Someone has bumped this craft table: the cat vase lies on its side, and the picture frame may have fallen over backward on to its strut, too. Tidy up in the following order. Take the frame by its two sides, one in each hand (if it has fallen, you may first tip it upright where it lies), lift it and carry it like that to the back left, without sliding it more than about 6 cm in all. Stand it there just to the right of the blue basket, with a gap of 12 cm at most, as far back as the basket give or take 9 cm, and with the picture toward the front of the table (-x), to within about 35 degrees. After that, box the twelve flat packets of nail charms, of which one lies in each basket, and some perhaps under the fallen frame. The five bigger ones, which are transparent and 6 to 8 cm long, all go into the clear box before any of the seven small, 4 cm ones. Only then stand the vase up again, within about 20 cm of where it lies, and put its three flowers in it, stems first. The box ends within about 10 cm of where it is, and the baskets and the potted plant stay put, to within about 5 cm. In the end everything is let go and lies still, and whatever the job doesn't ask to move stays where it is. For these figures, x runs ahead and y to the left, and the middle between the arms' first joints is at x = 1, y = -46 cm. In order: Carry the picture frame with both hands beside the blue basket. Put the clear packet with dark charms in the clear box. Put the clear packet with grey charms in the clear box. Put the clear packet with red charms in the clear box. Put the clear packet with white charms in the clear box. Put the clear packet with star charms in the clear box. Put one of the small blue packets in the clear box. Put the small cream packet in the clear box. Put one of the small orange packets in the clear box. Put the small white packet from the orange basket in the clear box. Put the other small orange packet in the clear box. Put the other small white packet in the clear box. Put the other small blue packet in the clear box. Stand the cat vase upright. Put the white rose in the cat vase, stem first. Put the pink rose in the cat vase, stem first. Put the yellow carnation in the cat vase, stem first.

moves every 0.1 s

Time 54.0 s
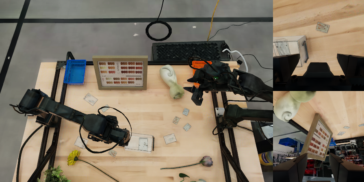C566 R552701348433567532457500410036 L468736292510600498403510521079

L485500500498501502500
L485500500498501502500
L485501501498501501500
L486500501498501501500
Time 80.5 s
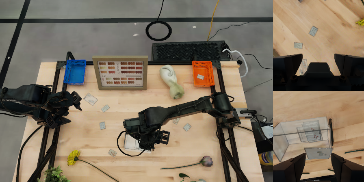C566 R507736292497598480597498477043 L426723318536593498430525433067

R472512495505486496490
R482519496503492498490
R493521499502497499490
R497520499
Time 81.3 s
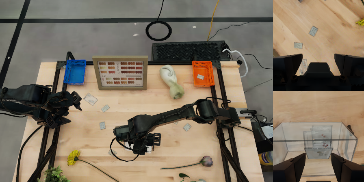C566 R502748291502599484599496488043 L426723318536593498430525433067

R499506500
R499504500
R499504500
R499505499
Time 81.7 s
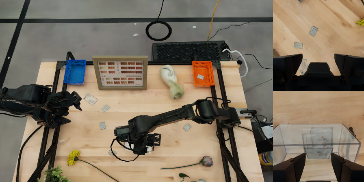C566 R502750291502599484599496488043 L426723318536593498430525433067

R499505500
R499505500
R499502500
hold
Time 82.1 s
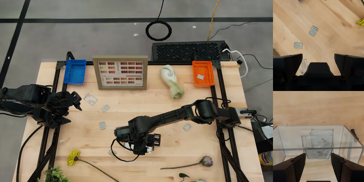C566 R502752291502599484599496488043 L426723318536593498430525433067

hold
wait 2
R499493500500500500514 L501501502
R499487500500500500507 L501502503501499502500
R499484500500500500505 L500503504501499503500
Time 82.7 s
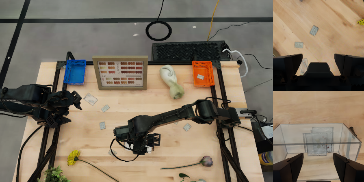C566 R502749291503599484599495488050 L426723319536593499431526432067

R500485500 L501503504501499503500
R500485499 L501503504501499503500
R500489499 L500502502
R504490500499503501500 L501502503502500502500
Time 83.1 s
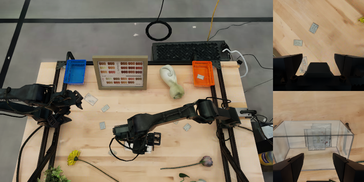C566 R502744291502599484599496487049 L426725320531595500430523432067

R507489501498505501500 L501504505502499503500
R510489501498507500500 L501504506502499503500
R510488501499507500500 L500504505502499503500
R511489501499507499500 L500504504502499503500
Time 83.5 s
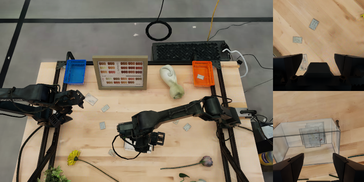C566 R505740291500598482597496478049 L426726322527596503430522432067

R506492500499504500500 L501503503
R508496501499506500500 L501504505501499503500
R512497501498509500500 L501506507502498505500
R515497501498510499500 L501507508503498505500
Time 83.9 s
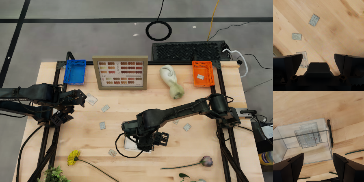C566 R509738292499598481595495468049 L426728324522597506431520431067

R514497501498510499500 L501506508503499505500
R514497502498510500500 L501506508503499505500
R514497502498510500500 L501506507503498505500
R514497502498510500500 L501507508503498505500
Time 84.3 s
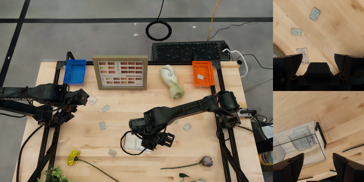C566 R515736293497598479589494456049 L427731327515598510431517430067

R514497502498509500500 L501506508502498505500
R513497502498509500500 L501506508502499505500
R514497501498510500500 L502506508503499505500
R514496502498511500500 L502506508503498506500
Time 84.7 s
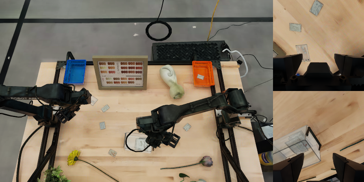C566 R521735293494597478583493444049 L427734330507599514431515429067

R513496502498510500500 L501506508503498506500
R514497501498509499500 L501506507503498505500
R514497502498510500500 L501507507503498505500
R515497502498510500500 L501507508502498505500
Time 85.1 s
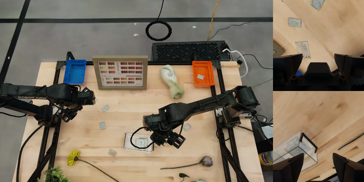C566 R526734294492597477575491435049 L427736333500598517432513428067

R514497502498510500500 L502506508503499505500
R514497501498510500500 L501506508503499505500
R514497502498510499500 L502506508503499505500
R514497502498510499500 L501507508502498505500
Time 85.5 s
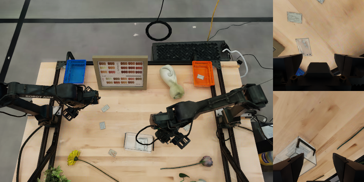C566 R532733295488597477564489424049 L428739336491597521433510427067

R514497502498509500500 L502506508502498505500
R514497501498509500500 L501506508503498505500
R514497501498510500500 L501506508503498505500
R514497502498510500500 L501507508503499506500
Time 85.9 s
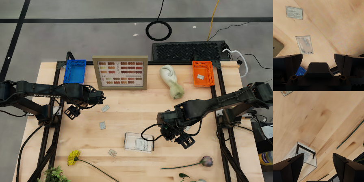C566 R538731296485596476553487416049 L428742339484596524434508426067

R514497502498510500500 L502506507503499505500
R514497502499510499500 L501506508503498505500
R514497502499510499500 L501506508502498505500
R514498502498510500500 L502506508502498505500
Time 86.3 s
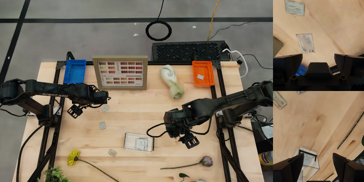C566 R543730297482596477540486410049 L428745342476593527435505424067

R514498502498509500500 L502506508503499505500
R514497501498509500500 L501506508503498505500
R515497502498510500500 L501506508503498505500
R514497502498510500500 L501506507503498506500
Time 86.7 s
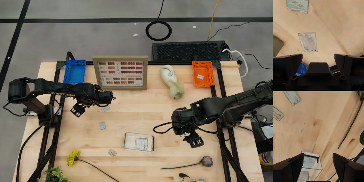C566 R549729297479595477528484405049 L429747346469590530436504423067

R514497502498510499500 L501506507503498506500
R514497502498510499500 L502506508503498505500
R515498502498510499500 L501507508502499505500
R514497503498510500500 L501507508502499505500
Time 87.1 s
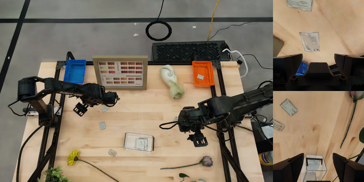C566 R555728298477595478514481403049 L429750348462586533438502422067

R514497502499509500500 L501506508503498505500
R514497502499509500500 L501506508503498505500
R514497502498510500500 L501507507503499505500
R514497502498510500500 L501507507502499505500
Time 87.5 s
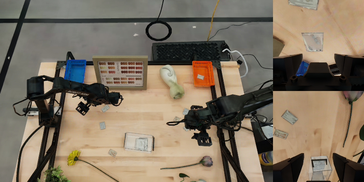C566 R560726299474594480501480402049 L430753351455582535439501420067

R513497502498509499500 L502507507502498504500
R509498502499506499500 L501504504502499503500
R508499501499506500500 L500504503
R509499501499506500500 L501505503501500502500
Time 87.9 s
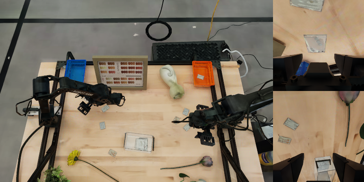C566 R564726299473594481492478403049 L430755353452580536440500420067

R510498502499507500500 L500506503
R508498502499506500500 L500506502501499502500
R507499501499505500500 L500505502
R507499501499505500500 L501504502
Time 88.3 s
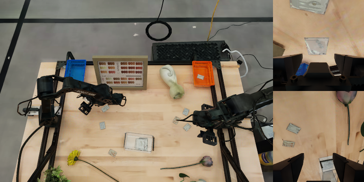C566 R567725300471594483484477404049 L430757354449578536441499419067

R507499501499504500500 L501503502501500501500
R504499501 L500502501
R504499501500502500500 L500503501
R504499500500503500500 L501503501
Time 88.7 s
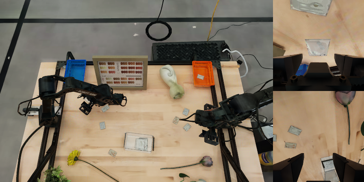C566 R569725300470594483480477405049 L430758354449578537441499419067

R505499500499504499500 L501504501
R505499501499504499500 L500504500500500501500
R505499501499503500500 L500504500
R505499501499503500500 L500503501
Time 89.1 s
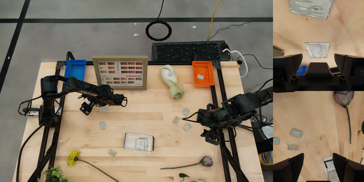C566 R571724301470594484475476406049 L430760354448577537441499419067

R505499501499503500500 L501503501
R505499501500504500500 L501504501
R505499500500504500500 L500504501
R505499501500503500500 L500504500500499501500
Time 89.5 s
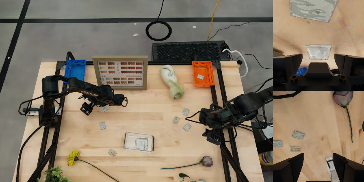C566 R573724301469594485471476407049 L430761355448577537441499419067

R504499501499502500500 L500503500
hold
hold
hold
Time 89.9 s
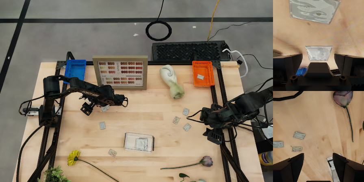C566 R574724301469594486469476408049 L430762355447577537442499418067

hold
hold
L500501501500500500460
L500501501500501500460
L499500500500500500460
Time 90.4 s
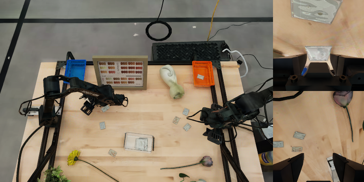C566 R574724301469594485469475408049 L430762355447577537442499419047

L499500499500500500460
L500501500500500500460
L499500500500500500460
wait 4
L504487497499502499490
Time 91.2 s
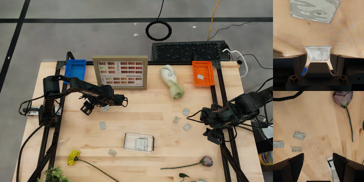C566 R574724301469594485469475408049 L430761355448577537442499419046

L509475493497505498490
L517468487494509495490
L522468483492512494490
L526468480492513493490
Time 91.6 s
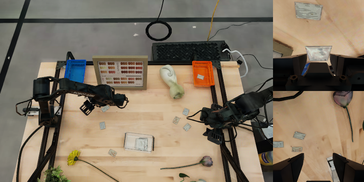C566 R574724301469594485469475408049 L437750349457583536432496427046

L526468480492512493490
L525469480491512493490
L525470480491513493490
L524474480492512494490
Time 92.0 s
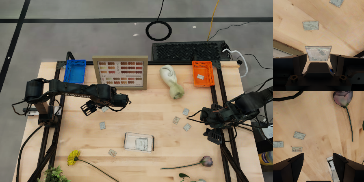C566 R574724301469594485469475408049 L447738341471590531420495441046

L523477481493511494490
L518485485495508495490
L514491489496506496490
L511493491497505498490
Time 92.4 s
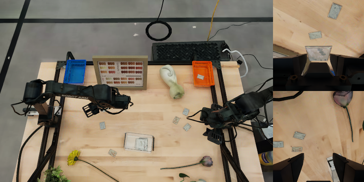C566 R574724301469594485469475408049 L454733335480594527414496450046

L511493491497505498490
L509495492497504498490
L510496492497504497490
L512496491497505497490
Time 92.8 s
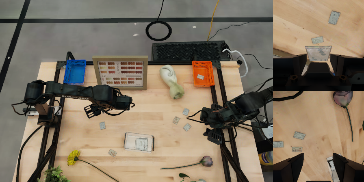C566 R574724301469594485469475408049 L458731331483596524411496455046

L513496490497505497490
L512496490497504497490
L510497493498504498490
L510498492498504498490
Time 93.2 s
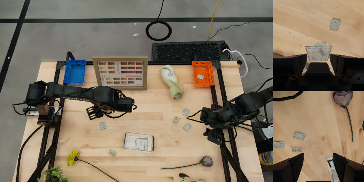C566 R574724301469594485469475408049 L462730328488597521408497461046

L511498491497504498490
L513499490497504497490
L513499491497505497490
L511499492498504498490
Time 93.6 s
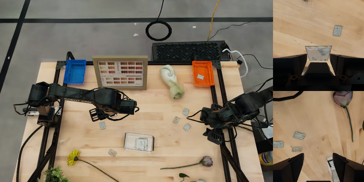C566 R574724301469594485469475408049 L466730324491598518406498465046

L510499492498504498490
L512499491497504497490
L512498490497504497490
L512499490497504498490
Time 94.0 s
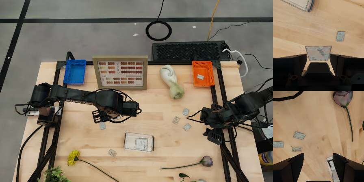C566 R574724301469594485469475408049 L471730320495599514404500471046

L511499491498504498490
L511499492498504498490
L511499491497504497490
L512499490497504497490
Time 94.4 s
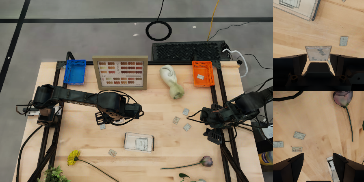C566 R574724301469594485469475408049 L475730317499599510403501477046

L512499490497504497490
L511499492498504498490
L511500492498504498490
L512499492498504497490
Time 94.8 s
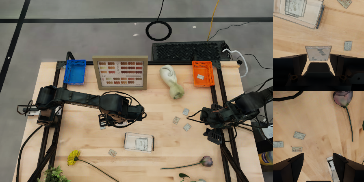C566 R574724301469594485469475408049 L479730313502600507402503482046

L512499490497504497490
L512499490497504498490
L511499491497504498490
L511498491497504497490
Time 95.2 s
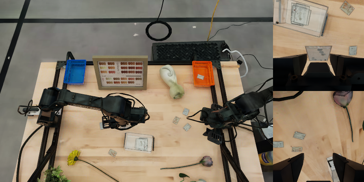C566 R574724301469594485469475408049 L484730309505600502401506487046

L511499491498504498490
L512499491498504498490
L512499490497505497490
L510499491497504497490
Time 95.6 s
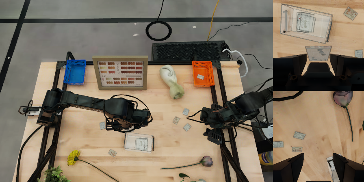C566 R574724301469594485469475408049 L488731305509600498401508493046

L510499492497504498490
L511499491497504498490
L512498490497504497490
L512498490497504497490
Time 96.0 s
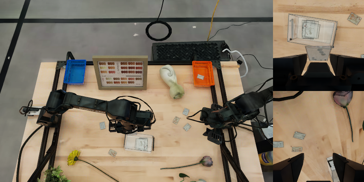C566 R574724301469594485469475408049 L492731302511599493401511498046

L510498491498504498490
L511499491498504498490
L511499492498504498490
L512499491497504497490
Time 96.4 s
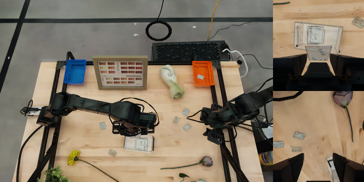C566 R574724301469594485469475408049 L497731298513599490401514503046

L512499490497504497490
L510499491497504498490
L510501491497504498490
L510504491498504498490
